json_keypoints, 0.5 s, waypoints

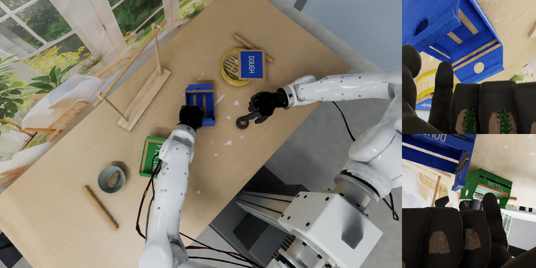R 312 -207 129, -10 58 -81, -74 -59 -33, 46, tips -16 -125 180, -8 -192 186, 3 -140 115, 13 -136 104, 23 -130 90. L 457 -72 140, -24 -24 -94, 71 -70 -1, 21, tips -24 136 181, -23 178 184, -9 137 114, 2 136 103, 13 133 91. Camera 287 129 1130, 12 -16 -98, -75 -66 1
{"right": {"points": [324.3, -277.2, 225.3, 336.5, -187.8, 139.4, 287.3, -226.6, 117.7], "thumb": [-15.8, -125.5, 180.2], "index": [-8.1, -192.5, 185.6], "middle": [3.4, -139.5, 114.5], "ring": [12.7, -136.3, 103.7], "little": [22.7, -130.2, 90.5]}, "left": {"points": [486.5, -43.1, 252.5, 471.9, -86.2, 139.6, 442.8, -57.5, 139.8], "thumb": [-24.3, 136.4, 181.1], "index": [-23.3, 177.9, 183.8], "middle": [-8.7, 136.8, 113.7], "ring": [2.0, 135.7, 103.1], "little": [12.9, 132.6, 90.6]}}

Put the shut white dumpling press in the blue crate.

{"right": {"points": [345.3, -333.9, 153.2, 311.1, -266.0, 55.9, 267.8, -304.7, 61.6], "thumb": [-12.2, -128.3, 179.5], "index": [-5.0, -188.2, 184.5], "ring": [12.8, -136.3, 103.7], "little": [22.6, -130.2, 90.4]}, "left": {"points": [486.4, -43.2, 253.0, 472.8, -87.2, 140.1, 441.8, -56.6, 140.3], "thumb": [-23.7, 136.9, 180.9], "index": [-22.9, 177.3, 183.6]}}
